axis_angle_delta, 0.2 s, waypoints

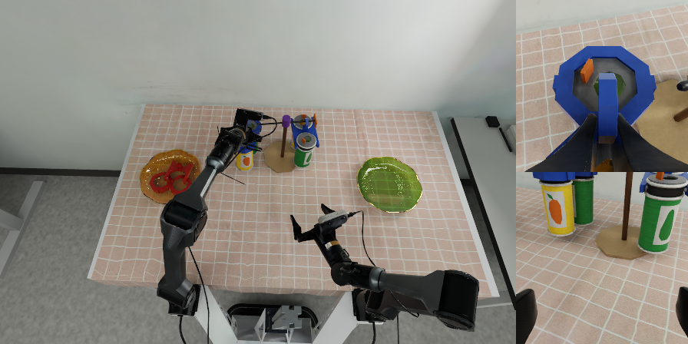R 243 -99 167, 87 36 -34, 38 -92 0, 101. L 540 117 202, 69 -14 -71, -23 -97 -2, 9. Camera -91 41 1034, 49 3 -87, 3 -100 -1

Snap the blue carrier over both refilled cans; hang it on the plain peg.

right gripper: 10.2
left position: -0.3 -1.6 0.0; rotation: 0.00 -0.18 0.98 11.6; gripper: 0.0
